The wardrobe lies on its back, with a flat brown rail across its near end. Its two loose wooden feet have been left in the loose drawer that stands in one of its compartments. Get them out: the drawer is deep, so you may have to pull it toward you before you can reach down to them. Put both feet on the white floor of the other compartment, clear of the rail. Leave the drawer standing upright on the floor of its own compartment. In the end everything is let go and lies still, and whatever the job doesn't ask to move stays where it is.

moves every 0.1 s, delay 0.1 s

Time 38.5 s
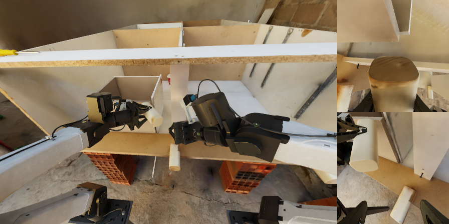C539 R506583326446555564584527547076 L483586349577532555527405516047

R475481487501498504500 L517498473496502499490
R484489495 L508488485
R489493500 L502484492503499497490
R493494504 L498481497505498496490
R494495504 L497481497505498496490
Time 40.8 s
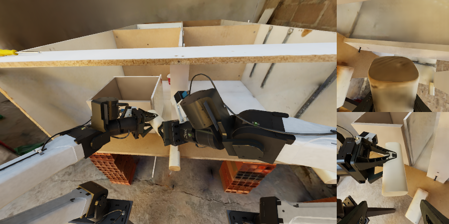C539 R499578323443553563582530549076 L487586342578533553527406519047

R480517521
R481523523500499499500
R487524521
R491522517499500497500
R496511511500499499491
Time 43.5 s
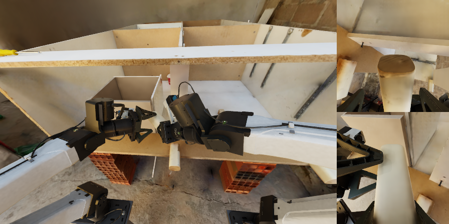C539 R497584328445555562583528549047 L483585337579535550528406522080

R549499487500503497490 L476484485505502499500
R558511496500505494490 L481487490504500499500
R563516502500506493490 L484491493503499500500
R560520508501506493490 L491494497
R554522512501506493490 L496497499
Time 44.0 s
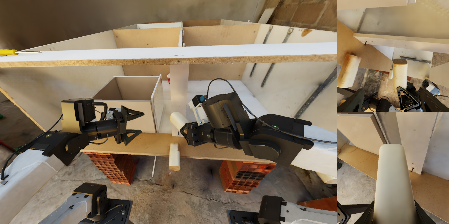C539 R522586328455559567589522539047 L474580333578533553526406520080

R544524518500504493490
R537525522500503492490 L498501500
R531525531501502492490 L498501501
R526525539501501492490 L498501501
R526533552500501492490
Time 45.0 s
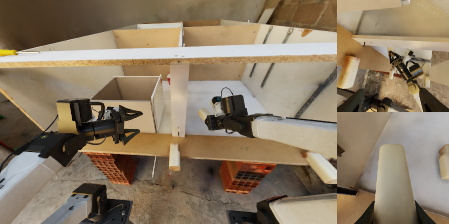C539 R554613368483565574598504519047 L474579333579532553526405517080

R512520563507498498490
R510523558505498498490
R508525549504498499490
R506525545505498499490
R504524536505498500490
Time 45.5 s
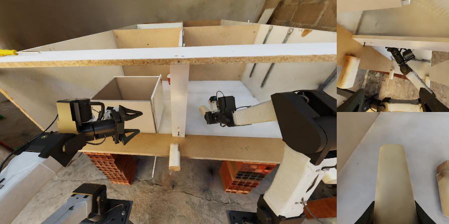C539 R560625389486561578598500518047 L474579333579532553526405517080

R502524530504498500490
R500523521502498501490
R499521516
R497515511
R497511509
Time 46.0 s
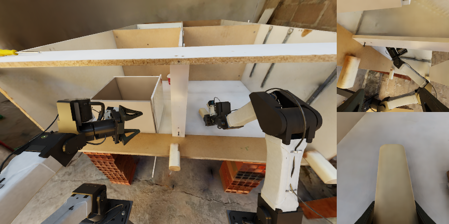C539 R562637398487559579598499518047 L474579333579532553526405518080

R497508506
R497507504
R497507503499499501534
R497507502499499501534
R498506501499499501527
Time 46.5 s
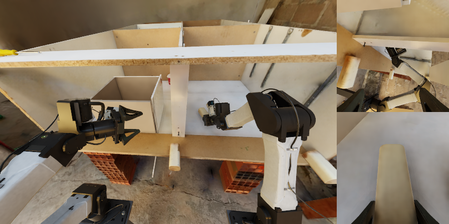C539 R562638399486558580598499518066 L474579333579532553526405518080

R498502500
hold
hold
R501492497
R501486492
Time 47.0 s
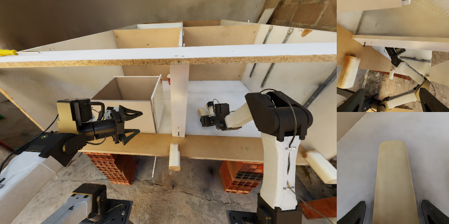C539 R561639399485559580598500519080 L474579333579532553526405518080

R503474484499500500500
R505462476
R506450473
R506448472
R505460474
R504470477501500499500
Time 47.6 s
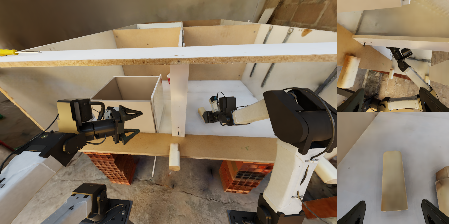C539 R563623392485559580598500519080 L474579333579532553526405518080

R503485483
R502495486
R502500488
R502501488
R502501488
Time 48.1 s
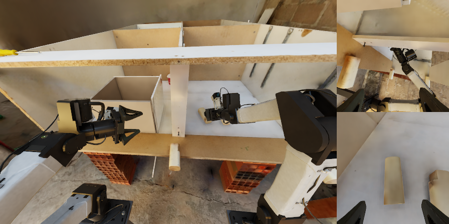C539 R563620390485558580598500519080 L474579333579532553526405518080

R502499492
R501497496
R501498498
hold
hold
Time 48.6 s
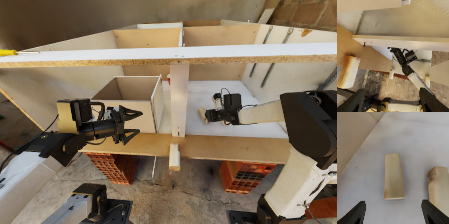C539 R563619388485558580598499519080 L474579333579532553526405518080

hold
hold
hold
hold
hold
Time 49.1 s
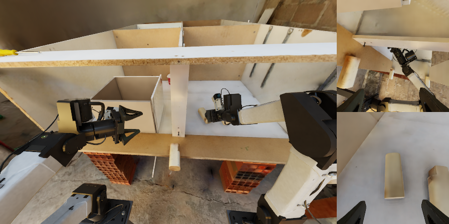C539 R563619388485559580598499519080 L474579333579532553526405518080

hold
hold
hold
hold
hold
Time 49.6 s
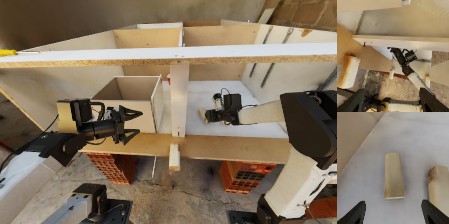C539 R563619388485559580598499519080 L474579333579532553526405518080

hold
hold
hold
hold
hold
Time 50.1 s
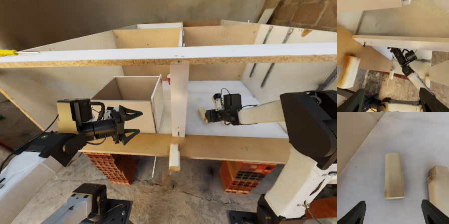C539 R563619388485559580598499519080 L474579333579532553526405518080

done
